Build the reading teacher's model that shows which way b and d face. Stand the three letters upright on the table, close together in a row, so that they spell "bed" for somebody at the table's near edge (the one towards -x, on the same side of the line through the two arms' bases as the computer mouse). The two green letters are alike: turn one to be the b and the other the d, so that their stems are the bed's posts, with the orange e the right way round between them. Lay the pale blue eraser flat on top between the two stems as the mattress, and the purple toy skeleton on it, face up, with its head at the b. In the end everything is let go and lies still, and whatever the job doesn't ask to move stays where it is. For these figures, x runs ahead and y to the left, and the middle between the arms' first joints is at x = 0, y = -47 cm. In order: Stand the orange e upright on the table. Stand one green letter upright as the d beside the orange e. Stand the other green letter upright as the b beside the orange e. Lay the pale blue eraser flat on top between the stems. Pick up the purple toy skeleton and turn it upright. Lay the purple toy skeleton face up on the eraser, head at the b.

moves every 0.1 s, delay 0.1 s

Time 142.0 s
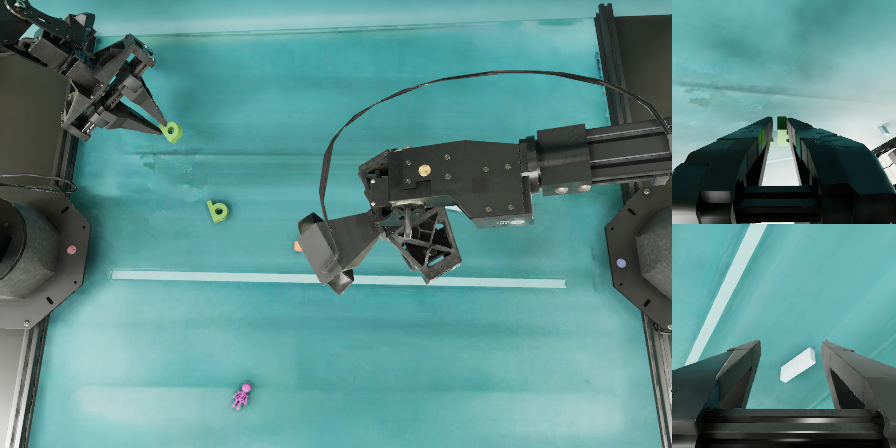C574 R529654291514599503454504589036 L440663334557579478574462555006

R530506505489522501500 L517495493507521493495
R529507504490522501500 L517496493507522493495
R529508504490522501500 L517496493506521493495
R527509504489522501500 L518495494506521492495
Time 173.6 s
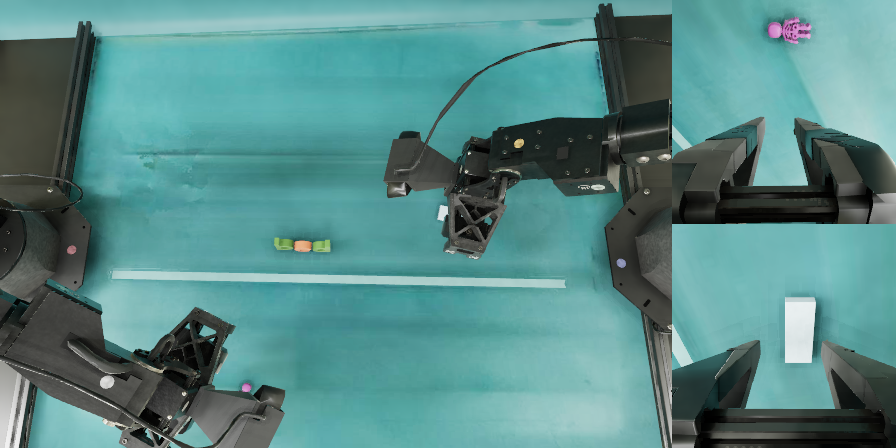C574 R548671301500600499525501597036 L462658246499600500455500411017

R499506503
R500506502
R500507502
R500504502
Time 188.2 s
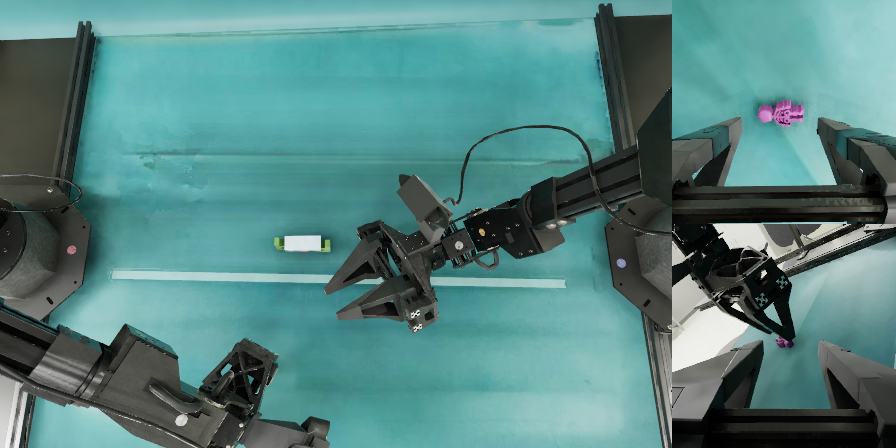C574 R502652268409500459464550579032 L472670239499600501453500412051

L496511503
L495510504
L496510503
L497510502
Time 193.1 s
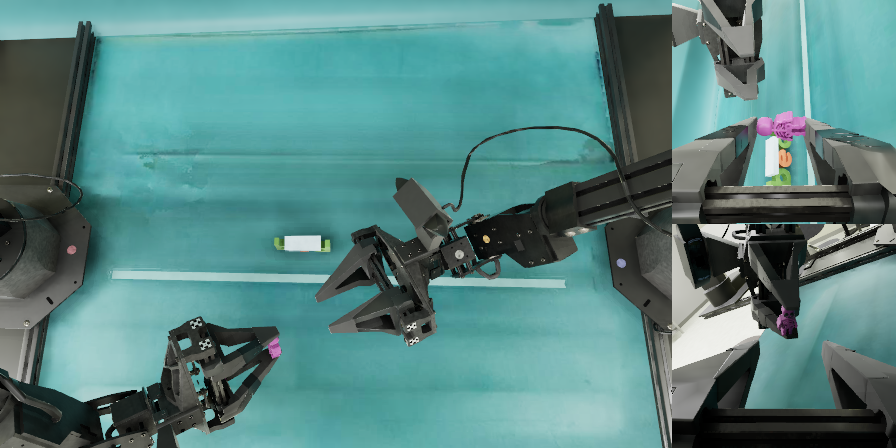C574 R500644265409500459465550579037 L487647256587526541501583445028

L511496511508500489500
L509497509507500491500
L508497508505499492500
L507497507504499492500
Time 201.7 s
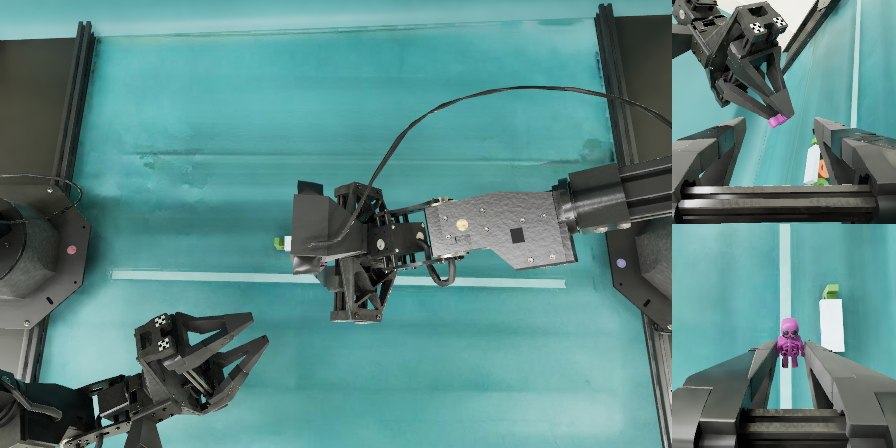C574 R497651281443582503504500600012 L481642258591500542520588456045

R500512519502502476500
R501511518501501476500
R500508513500501484500
R501507511499501486500
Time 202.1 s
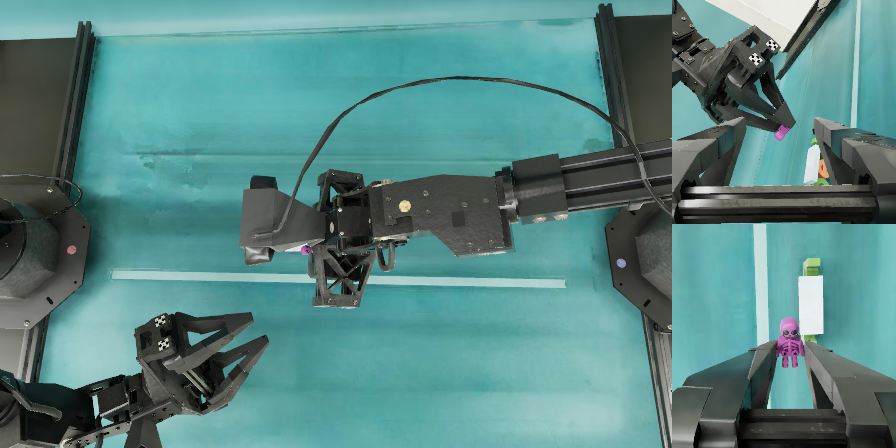C574 R497655286470595506504495600012 L481642258591500542520588456045

R500507510498500486500
R500507510498500486500
R500505509499501491500
R500505509499500490500
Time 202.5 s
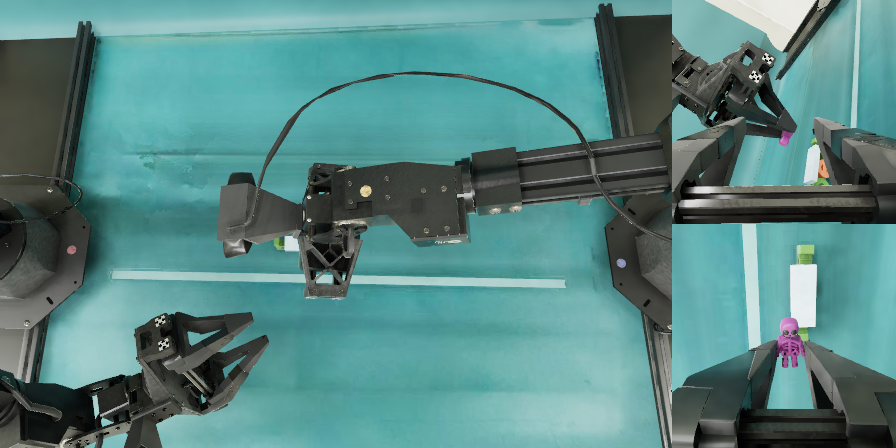C574 R497657288483598504503497600012 L481642258591500542520588456045

R500506509498499488500
R501507510497499486500
R501505510497500490500
R500502507498501495500
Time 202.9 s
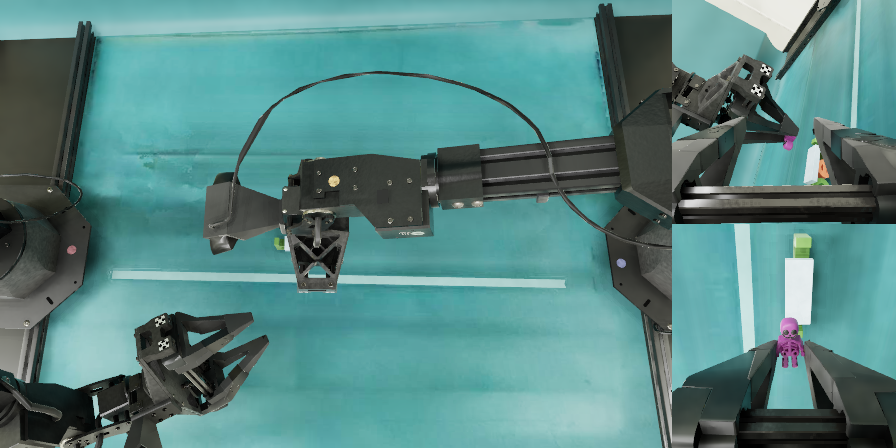C574 R498658289496600501501499600012 L481642258591500542520588456045

R499500505
R499501504
R500501503
R500501503
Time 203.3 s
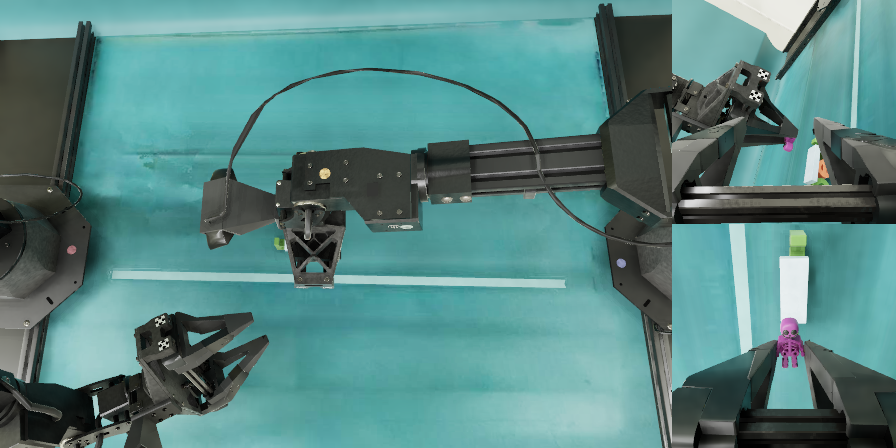C574 R498659290499600500501500600012 L481642258591500542520588456045

R500501504
R499500503
hold
hold
hold
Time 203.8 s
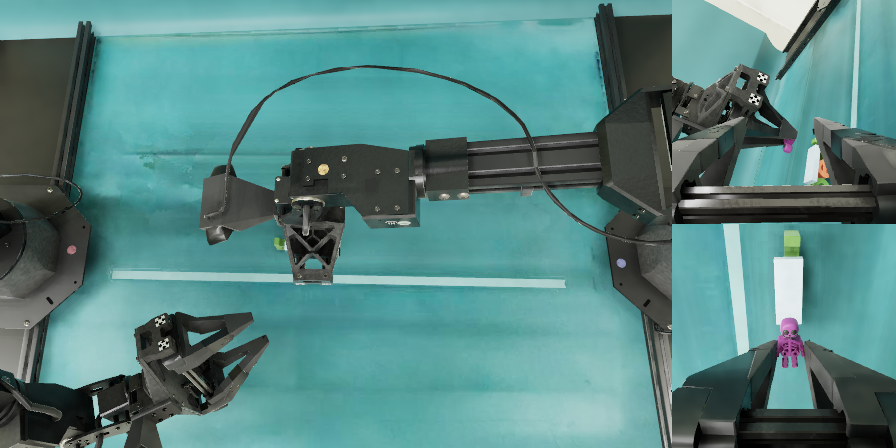C574 R497659291499600500502500600012 L481642258591500542520588456045

hold
R492502500
R486504500501501499500
R485504500
R490502499
R496505499
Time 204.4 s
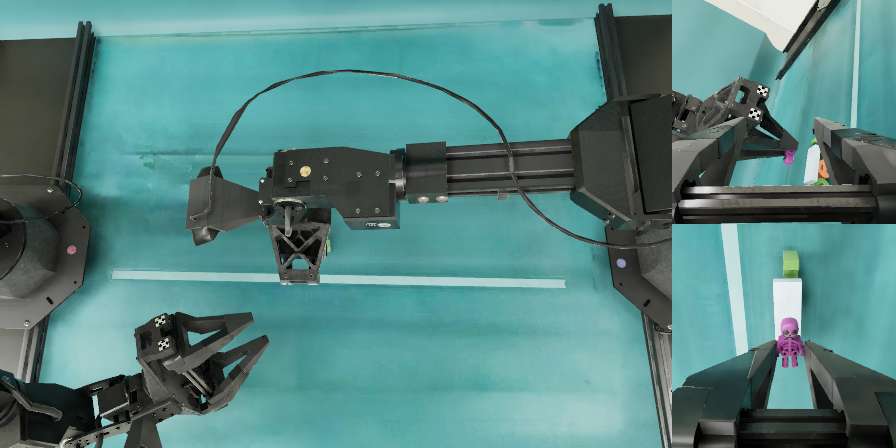C574 R493660291500600500502500600012 L481642258591500542520588456045

R500507499
R502508498
R503510498
R503511498
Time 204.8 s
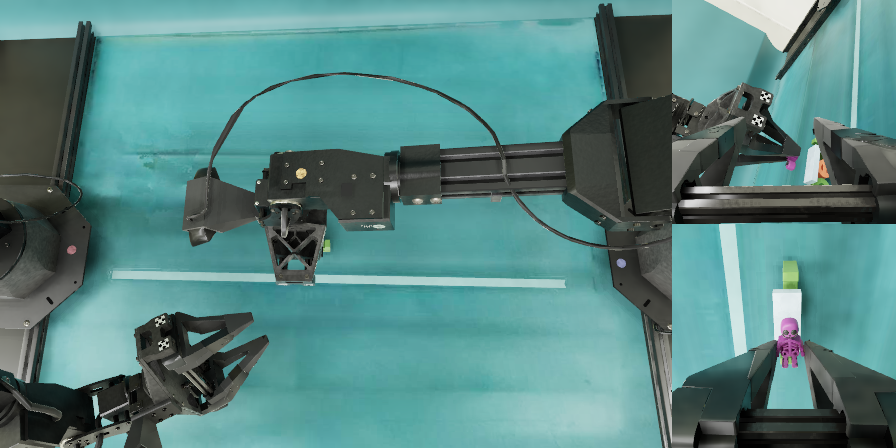C574 R492662291499600500502500600012 L481642258591500542520588456045

R504512498
R502509498
R501507499
R501505499
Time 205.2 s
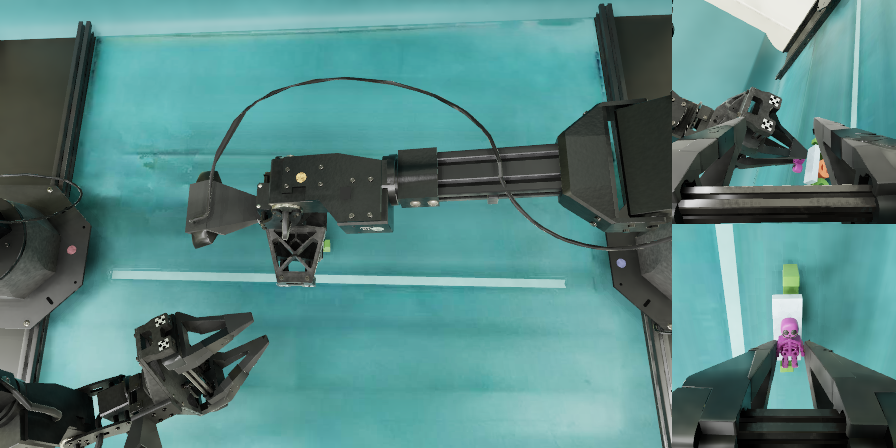C574 R492664291500600500502500600012 L481642258591500542520588456045

R501502499
hold
hold
hold
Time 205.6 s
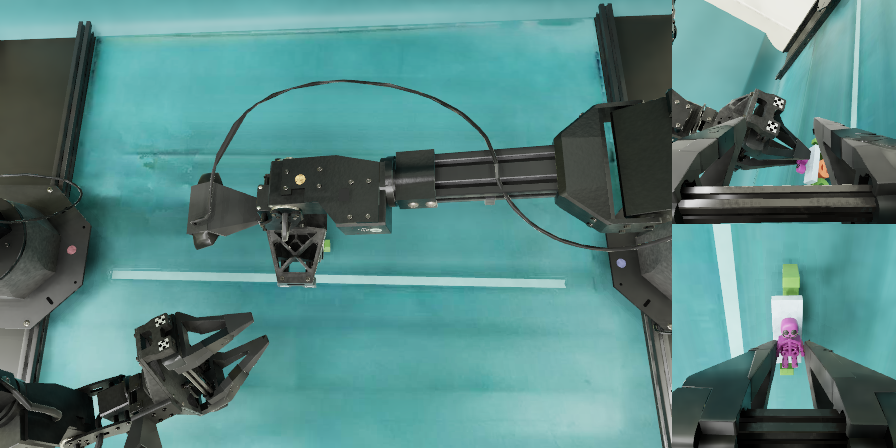C574 R492665291500600501502499600012 L481642258591500542520588456045

hold
hold
hold
R501500499500501500518
R501500499500501500518
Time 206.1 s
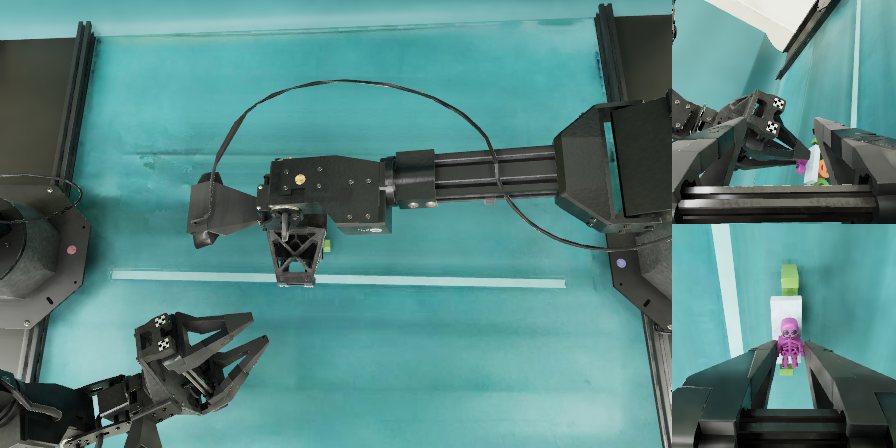C574 R492665291500600501503499600015 L481642258591500542520588456045

R501499499500500500511
R501497500
R501492500
R500487500
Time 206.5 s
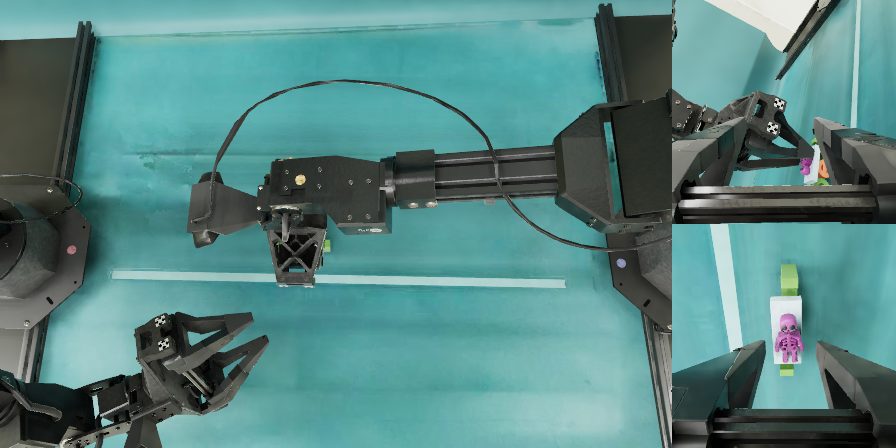C574 R493665291500600501504499600029 L481642258591500542520588456045

R500478500
R497468499
R497454500
R498445499500499503500
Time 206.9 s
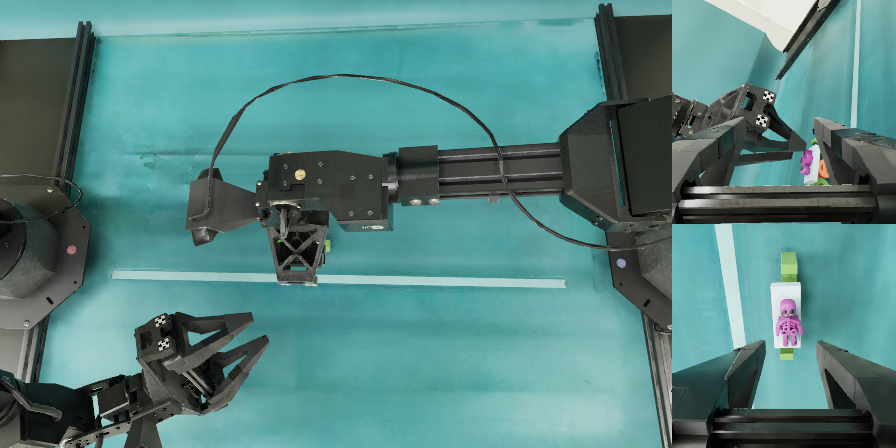C574 R494661291503600501504499600029 L481642258591500542520588456045

R501439498500499503500
R504438498
R503456498
R500475499
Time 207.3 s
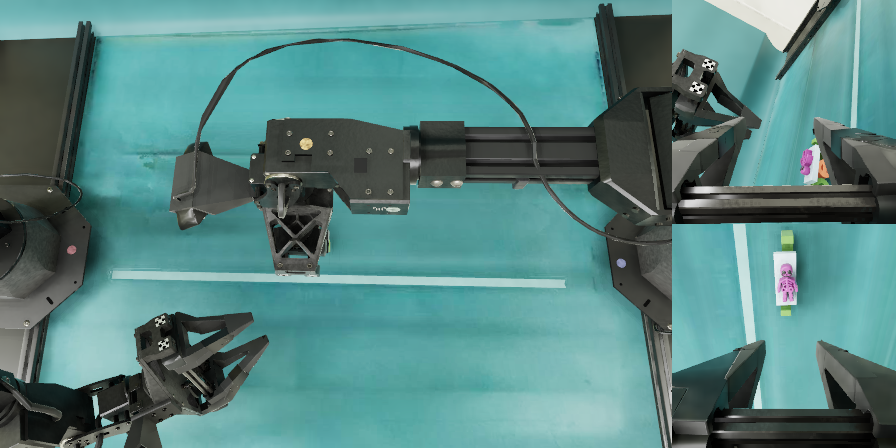C574 R495644291502600501504499600029 L481642258591500542520588456045

R498488498
R498491498
R498491499
R498492499
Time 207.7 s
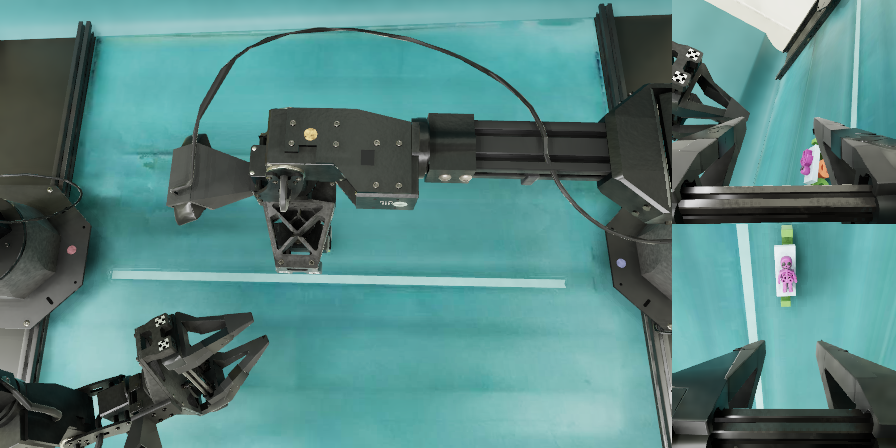C574 R496641291502600501504499600029 L481642258591500542520588456045

R499495499
R499498499
hold
hold
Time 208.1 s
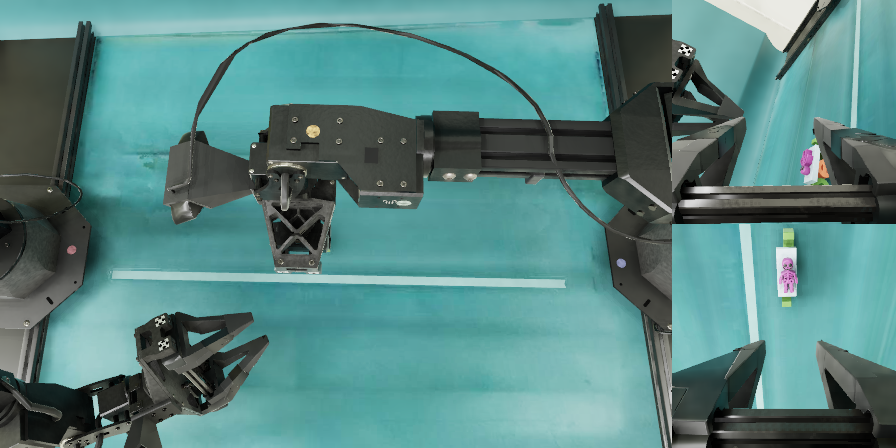C574 R495639291500600501503499600029 L481642258591500542520588456045

hold
hold
hold
hold
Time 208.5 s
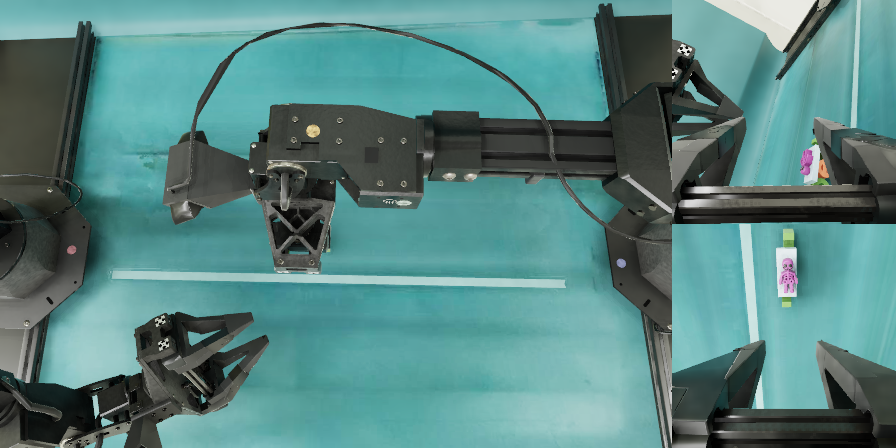C574 R495639291500600501503499600029 L481642258591500542520588456045

hold
hold
hold
hold
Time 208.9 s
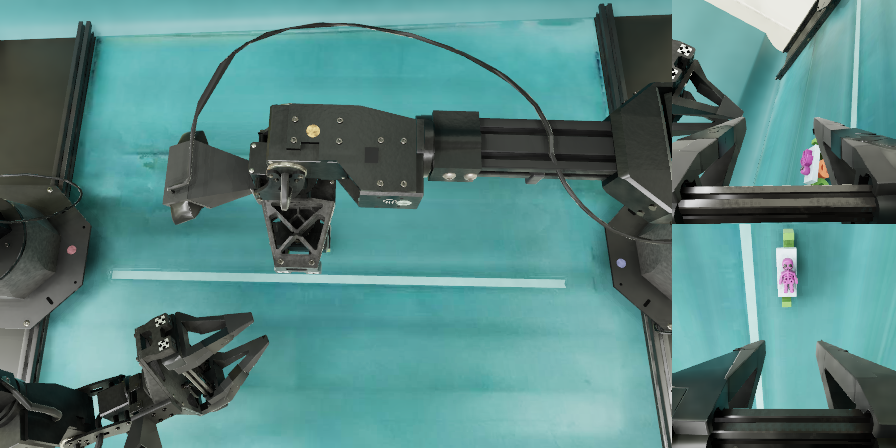C574 R495639291500600501503499600029 L481642258591500542520588456045

hold
hold
hold
hold
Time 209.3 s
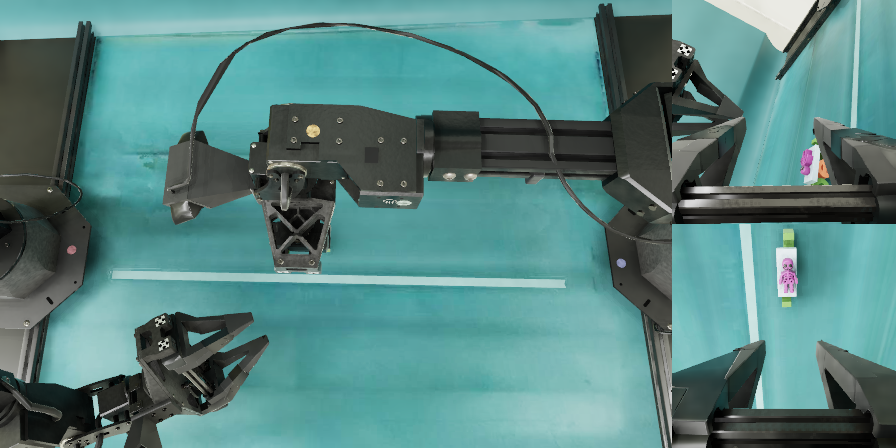C574 R495639291500600501503499600029 L481642258591500542520588456045

done
